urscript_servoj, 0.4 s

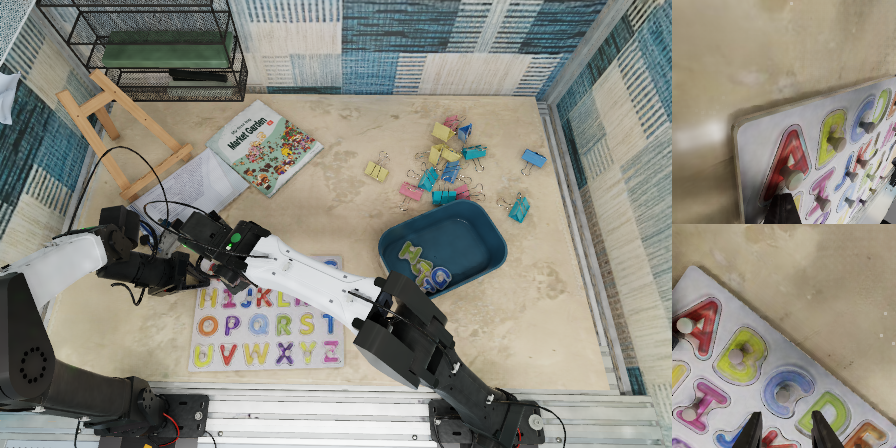R joints 61 135 117 -57 8 19, 271 146 52, 23 18 -96, 66 -75 2, 28. L joints 11 97 46 -46 39 9, 247 244 18, 2 -64 -76, 7 -76 64, 0. Camera 47 -41 791, 40 2 -92, 2 -100 -1
servoj([1.0663, 2.3490, 2.0496, -0.9871, 0.1330, 0.3256]) # right
rq_move(177) # right
servoj([0.1890, 1.6936, 0.8112, -0.7966, 0.6829, 0.1608]) # left
rq_move(255) # left

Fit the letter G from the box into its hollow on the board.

servoj([1.0683, 2.3454, 2.0478, -0.9812, 0.1306, 0.3280]) # right
rq_move(176) # right
servoj([0.1879, 1.7067, 0.7961, -0.7733, 0.6183, 0.1487]) # left
